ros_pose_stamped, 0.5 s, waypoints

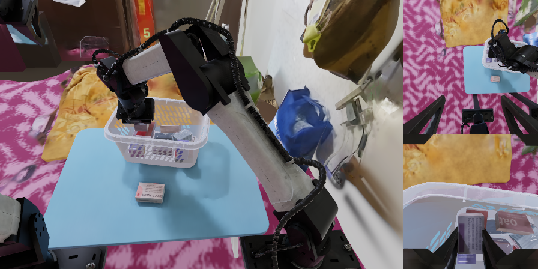R 448 103 76, 45 -4 -89, -6 -100 1, 37. L 273 266 404, 43 -3 -90, -3 -100 1, 94. Camera -166 -11 576, 73 -10 -67, -9 -99 5
right_pose: {position: {x: 0.4478, y: 0.1031, z: 0.0760}, orientation: {x: 0.972, y: -0.028, z: 0.234, w: 0.012}}
right_gripper: {position: 0.0367}
left_pose: {position: {x: 0.2731, y: 0.2663, z: 0.4039}, orientation: {x: 0.975, y: -0.014, z: 0.220, w: 0.010}}
left_gripper: {position: 0.0937}

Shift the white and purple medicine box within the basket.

right_pose: {position: {x: 0.4466, y: 0.1005, z: 0.0698}, orientation: {x: 0.970, y: -0.032, z: 0.238, w: 0.021}}
right_gripper: {position: 0.0348}
left_pose: {position: {x: 0.2731, y: 0.2663, z: 0.4039}, orientation: {x: 0.975, y: -0.015, z: 0.221, w: 0.010}}
left_gripper: {position: 0.0935}
